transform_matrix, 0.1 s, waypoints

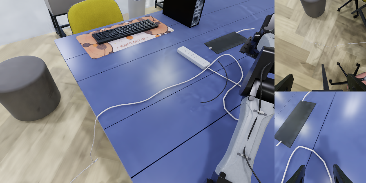R 510 -859 116, 57 -52 -64, -76 -63 -16, 50. L 272 442 323, 48 0 -88, -2 -100 0, 92. Camera -26 -204 565, 66 -14 -74, -21 -98 0
right matrix: 0.324 -0.757 0.568 0.510 -0.572 -0.635 -0.520 -0.859 0.754 -0.156 -0.639 0.116; gripper: 0.050
left matrix: 0.880 -0.018 0.475 0.272 -0.018 -1.000 -0.005 0.442 0.475 -0.004 -0.880 0.323; gripper: 0.092

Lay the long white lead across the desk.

right matrix: 0.323 -0.750 0.577 0.510 -0.569 -0.641 -0.515 -0.857 0.757 -0.162 -0.633 0.124
left matrix: 0.879 -0.018 0.476 0.272 -0.018 -1.000 -0.005 0.442 0.476 -0.004 -0.879 0.323
